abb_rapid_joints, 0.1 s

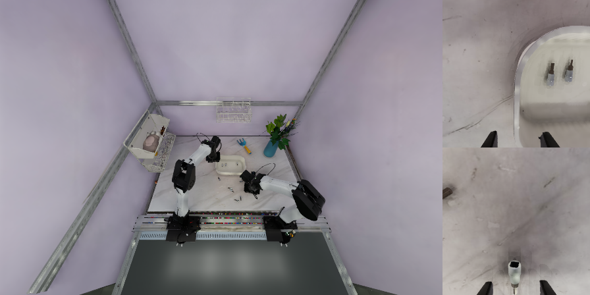R joints 45 87 45 -41 9 56, 202 -142 29, 19 -3 -98, -21 -98 -1, 37. L joints -24 117 101 -62 1 -25, 400 116 107, 17 -11 -98, 0 -99 12, 37. Camera -127 70 919, 63 0 -77, 0 -100 0
T_ROB_R: MoveAbsJ [44.8,86.6,45.0,-41.3,9.0,55.7], vmax, fine, tool0;
T_ROB_R: g_MoveTo 37.4;
T_ROB_L: MoveAbsJ [-23.9,117.0,100.8,-61.9,1.1,-25.1], vmax, fine, tool0;
T_ROB_L: g_MoveTo 36.8;

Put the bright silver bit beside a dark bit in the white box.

T_ROB_R: MoveAbsJ [44.9,89.0,43.5,-38.6,10.0,56.2], vmax, fine, tool0;
T_ROB_R: g_MoveTo 38.2;
T_ROB_L: MoveAbsJ [-23.9,116.5,102.9,-63.2,1.7,-25.1], vmax, fine, tool0;
T_ROB_L: g_MoveTo 38.1;
